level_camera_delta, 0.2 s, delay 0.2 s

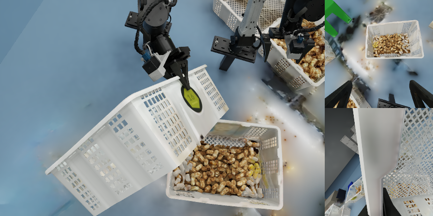R 94 644 261, 48 21 -85, -71 66 -24, 10. L 416 741 403, 4 77 -64, -99 13 10, 94. Camera 1297, 6 95 30, 100 -6 0

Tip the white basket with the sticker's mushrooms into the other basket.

R466561542516501529490 L500500500500500500500
